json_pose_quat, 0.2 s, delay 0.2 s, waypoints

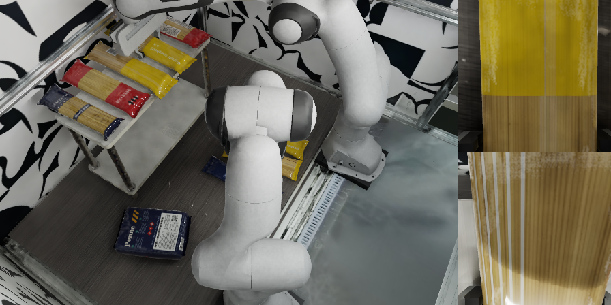R 628 -78 363, -25 -3 -97, 5 -100 2, 66. L 188 -128 11, -3 -1 -100, 22 -97 0, 77. Camera -109 516 1177, 32 -43 -84, -82 -57 -2
{"right": {"position": [0.628, -0.078, 0.363], "rotation": [0.012, 0.992, 0.023, -0.127], "gripper": 0.066}, "left": {"position": [0.188, -0.128, 0.011], "rotation": [0.001, 0.994, 0.112, -0.016], "gripper": 0.077}}

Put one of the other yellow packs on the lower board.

{"right": {"position": [0.628, -0.078, 0.362], "rotation": [0.013, 0.991, 0.024, -0.128], "gripper": 0.078}, "left": {"position": [0.187, -0.128, 0.011], "rotation": [-0.001, 0.994, 0.110, -0.019], "gripper": 0.078}}
